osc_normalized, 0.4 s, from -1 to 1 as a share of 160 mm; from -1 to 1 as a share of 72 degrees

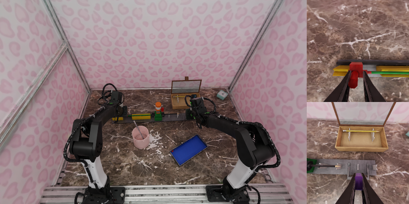R 438 -184 100, 69 2 -72, 3 -100 0, 14. L 455 267 82, 51 2 -86, 3 -100 -1, 29. Camera -117 58 883, 63 0 -77, -1 -100 -1

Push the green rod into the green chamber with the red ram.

[0.000, 0.000, 0.000, 0.000, 0.000, 0.000, 1.00, 0.004, -0.071, -0.002, 0.000, 0.000, 0.000, 0.41]
